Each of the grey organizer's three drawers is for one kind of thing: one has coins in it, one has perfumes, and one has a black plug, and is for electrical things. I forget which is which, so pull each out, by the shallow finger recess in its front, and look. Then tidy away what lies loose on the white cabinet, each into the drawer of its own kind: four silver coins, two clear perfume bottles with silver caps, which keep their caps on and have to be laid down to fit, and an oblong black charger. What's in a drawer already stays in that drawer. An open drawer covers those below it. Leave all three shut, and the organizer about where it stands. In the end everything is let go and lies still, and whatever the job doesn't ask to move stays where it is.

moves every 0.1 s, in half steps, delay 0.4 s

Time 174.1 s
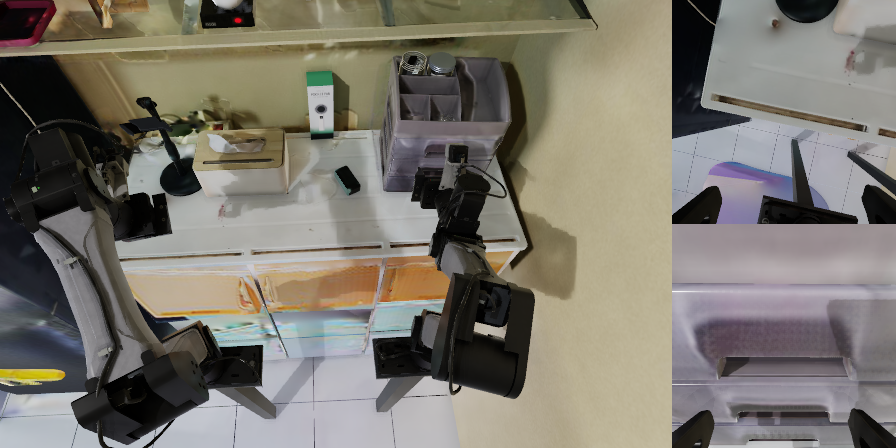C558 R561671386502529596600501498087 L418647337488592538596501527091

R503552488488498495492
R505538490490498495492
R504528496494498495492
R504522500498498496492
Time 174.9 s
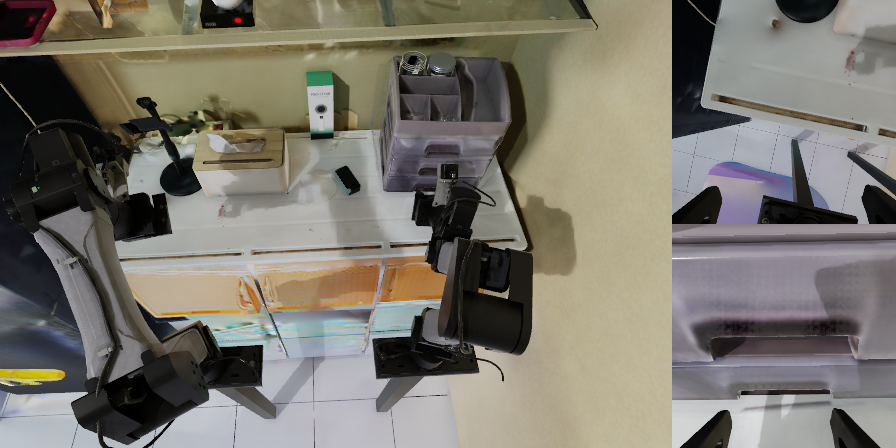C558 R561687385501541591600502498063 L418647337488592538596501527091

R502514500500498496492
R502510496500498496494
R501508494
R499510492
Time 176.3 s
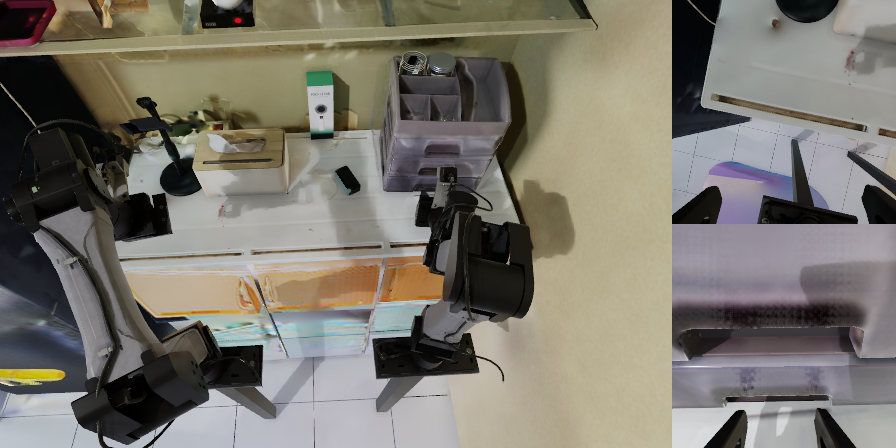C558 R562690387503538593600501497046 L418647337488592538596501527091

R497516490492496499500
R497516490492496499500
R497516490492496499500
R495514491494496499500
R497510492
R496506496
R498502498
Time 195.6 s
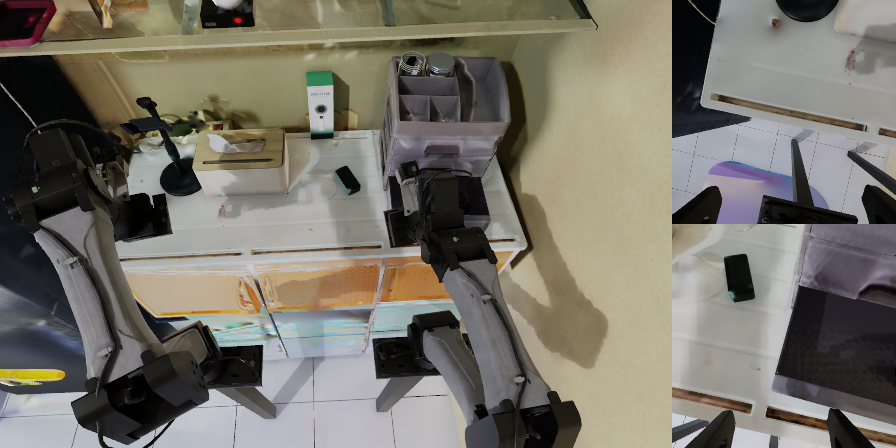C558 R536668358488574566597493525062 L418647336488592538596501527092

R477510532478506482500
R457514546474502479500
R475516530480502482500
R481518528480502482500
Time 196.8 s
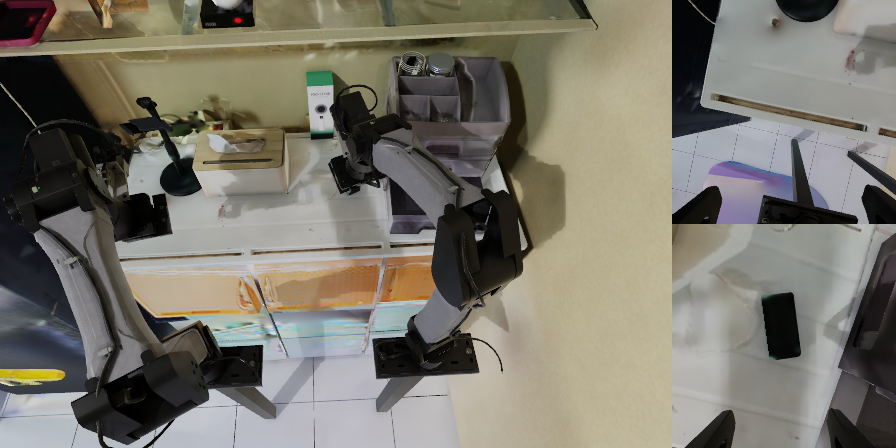C558 R514671383497591541593488535062 L418647336488592538596501527092

R512530497475494485500
R516530498475496487500
R516532502477496488500
R516536500477496490500
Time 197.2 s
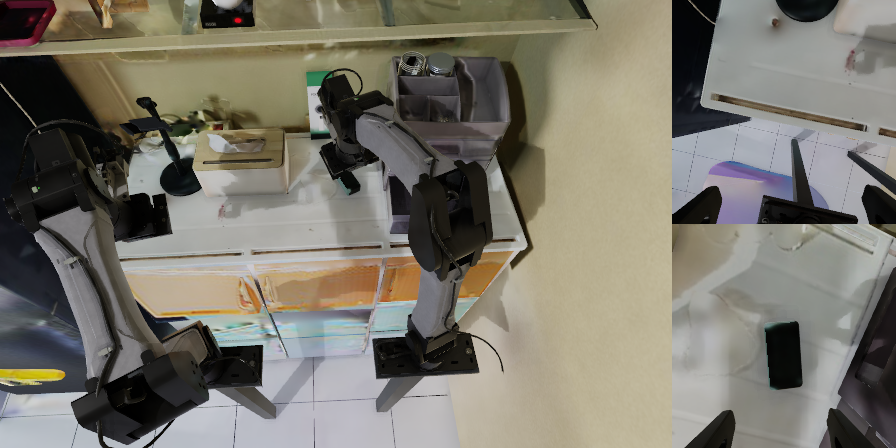C558 R510672392500594535590485540062 L418647336488592538596501527092

R515536493477496490500
R513532493479498490500
R513530495479498490500
R515532493479498490500
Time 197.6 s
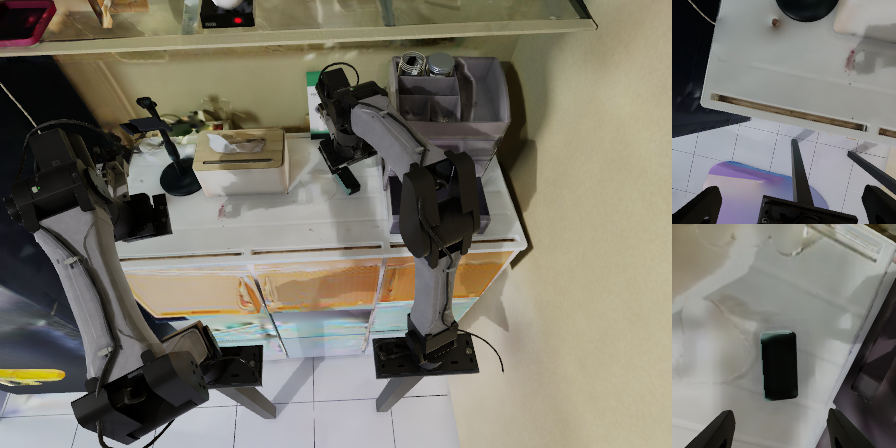C558 R510674395501595532589485543062 L418647336488592538596501527092

R515530489481498492500
R516528484481500492500
R516524482483500492500
R514524481485500492500
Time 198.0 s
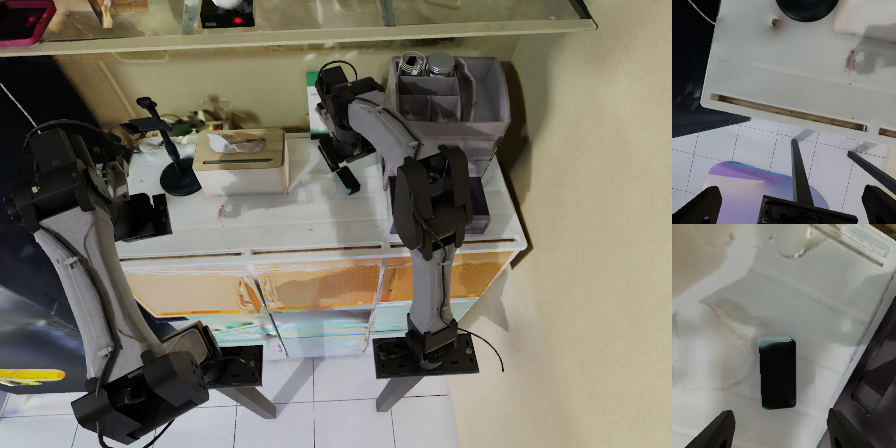C558 R510675398501596529588485545062 L418647336488592538596501527092

R514524481485502490500
R516526482485502490500
R516526480483502490500
R514526481485502492500
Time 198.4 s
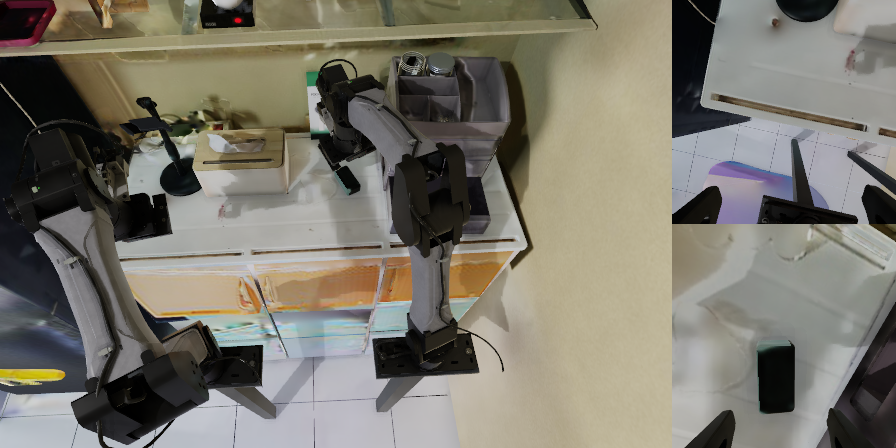C558 R510675398501596528588486545062 L418647336488592538596501527092

R514526481485502492500
R514524481485502492500
R516526480483502490500
R516526480483502490500
R516526482485502490500
R514524481485502492500
R514524481485502492500
R516526482485502492500
R516526482485502490500
R516536480485502490500
R516546480485502490500
R516552480483504492500
R514552479485504492500
R514550483487504493500
R514552485487504493500
R513550487487504493500
R515550489489504493500
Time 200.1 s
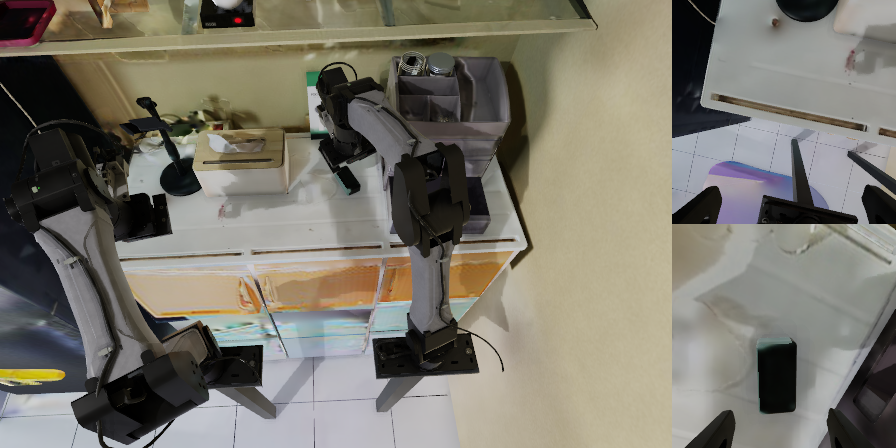C558 R510677397502596527588486546062 L418647336488592538596501527092

R515550488487504493500
R516548486487504493500
R516540486487504493500
R516540486487504493500
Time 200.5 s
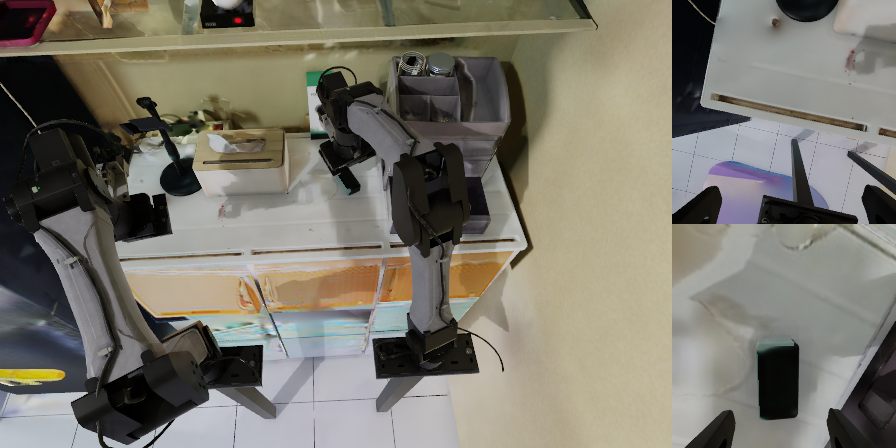C558 R510679397501596527588486546062 L418647336488592538596501527092

R516538484485504492500
R516540484485504492500
R516538482485504492500
R516540482485504492500
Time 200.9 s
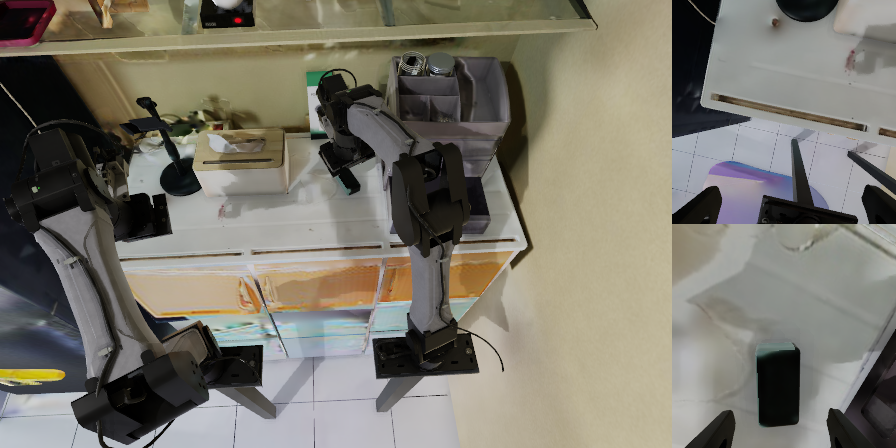C558 R510680397501596528588486545062 L418647336488592538596501527092

R516538482485504492500
R516540482485504492500
R516538482485502492500
R516538482485502492500
R516540482485504492500
R516538482485504492500
R500500500500500500500
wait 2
R505504494
R505504492
R505504490
R505502492
R502500496498500500500
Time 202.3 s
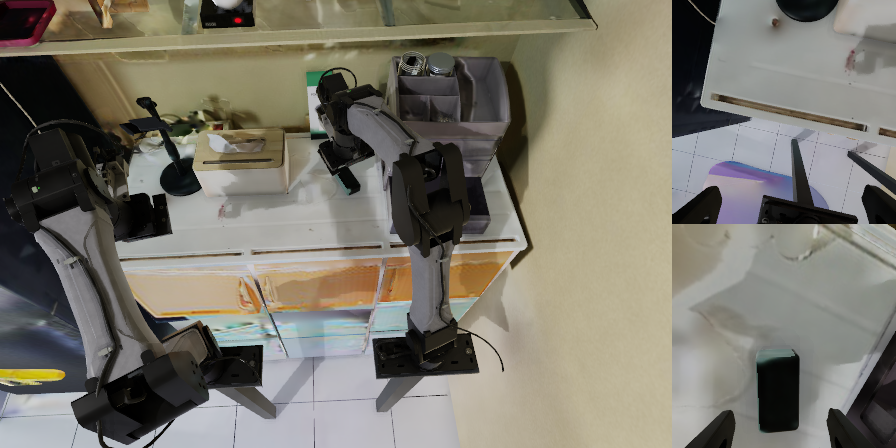C558 R509680399500596529588486545062 L418647336488592538596501527092

R500500498
hold
hold
hold
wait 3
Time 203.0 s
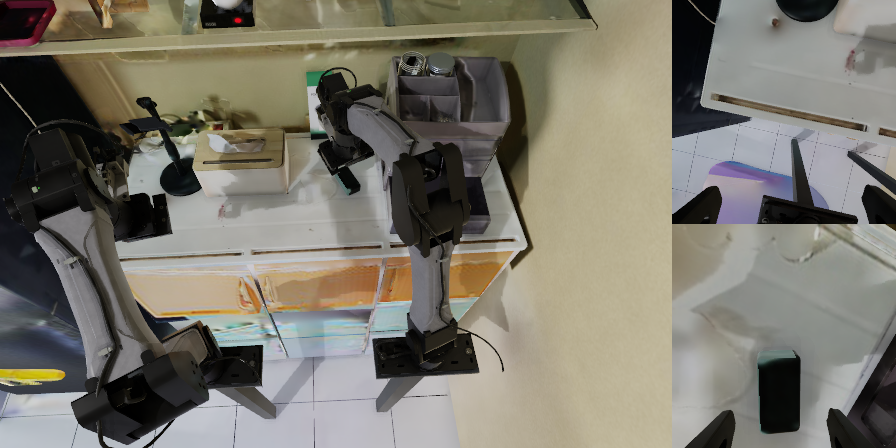C558 R509680399500596530588486545062 L418647336488592538596501527092

hold
R504502496
R504504496
R504504496
R505506494
R505508494
R505508494
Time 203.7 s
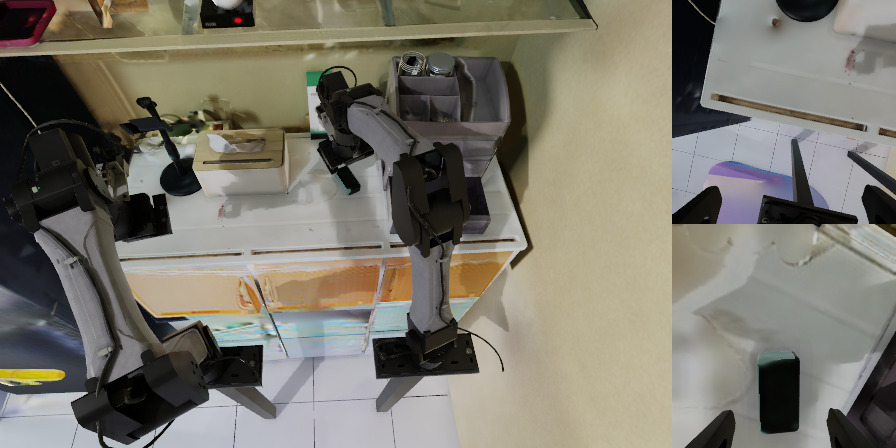C558 R509679399499595530588486545062 L418647336488592538596501527092

R505508494
R509522489492500495500
R514536483489502493500
R518550480485502490500
R520564478483502490500
R519564476481502490500
R518568480483502490500
R516564486485502490500
R516564486487502493500
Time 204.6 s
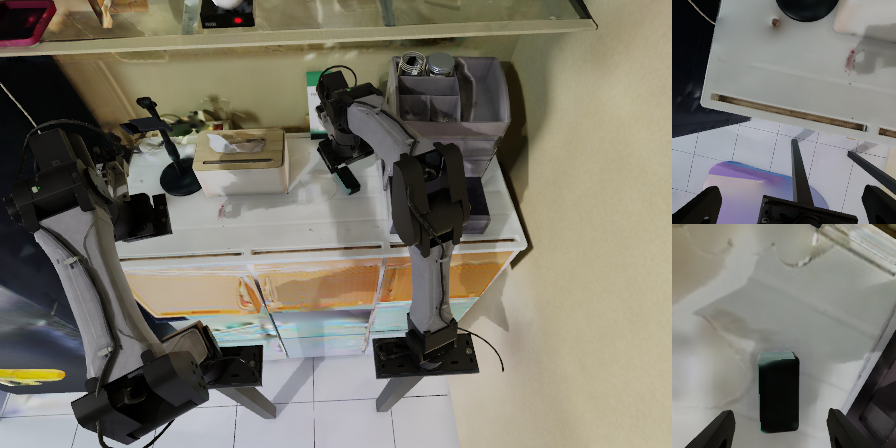C558 R509680399500596529588486545062 L418647336488592538596501527092

R515558489489502493500
R515556491491502493500
R513554495492502495500
R513554495492500495500
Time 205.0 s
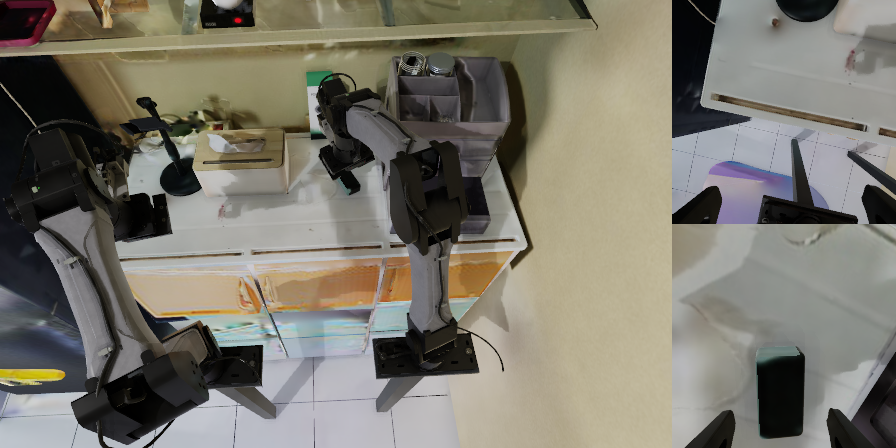C558 R510684397502597525588487546062 L418647336488592538596501527092

R513556495492500495500
R511550495494500495500
R509544495494500495500
R509540493494500495500
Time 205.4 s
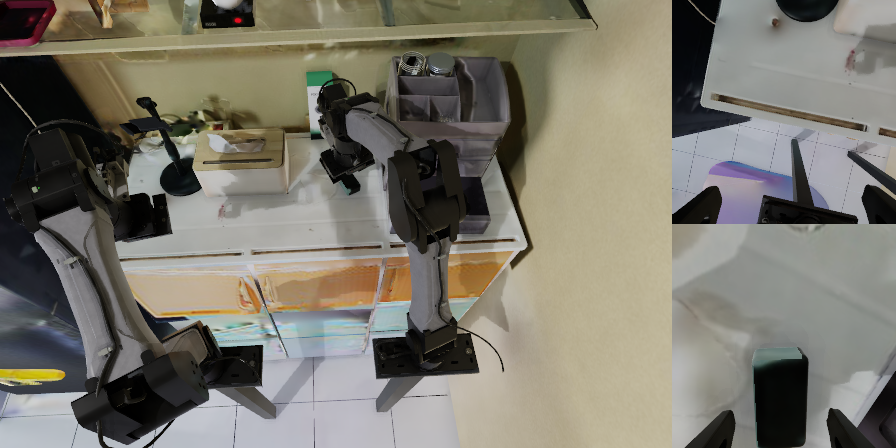C558 R511687397502597524588487546062 L418647336488592538596501527092

R509536493492502495500
R509536493492502495500
R509536491492502495500
R509534491492502495500
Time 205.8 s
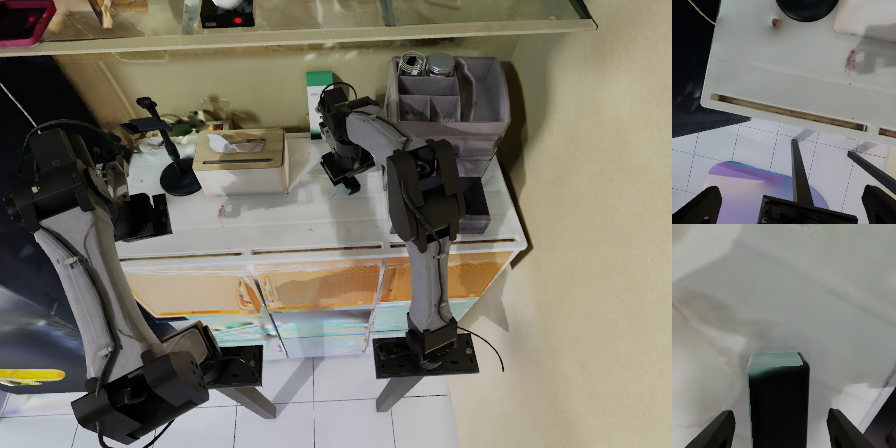C558 R511689398502597524588487546062 L418647336488592538596501527092

R509534491492502495500
R509534491492502495500
R509534491492502495500
R509534491492500495500
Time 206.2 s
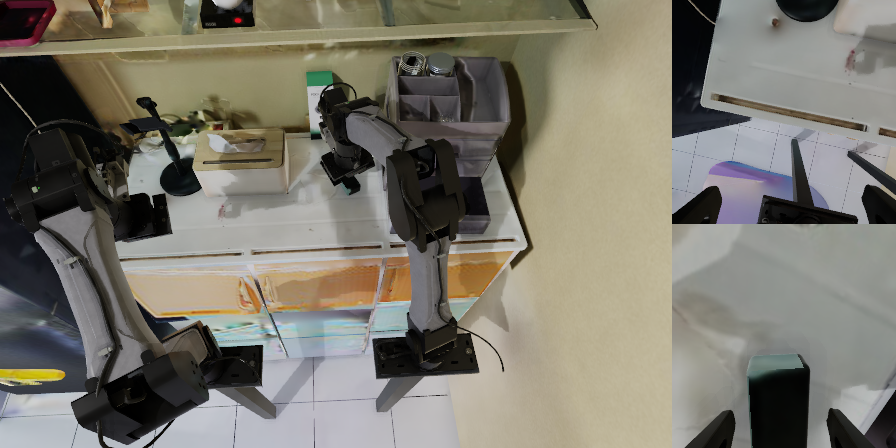C558 R511690398502597524588487546062 L418647336488592538596501527092

R509530491494500495500
R509522495
R506512499
R506508501
R506510499
R506510499
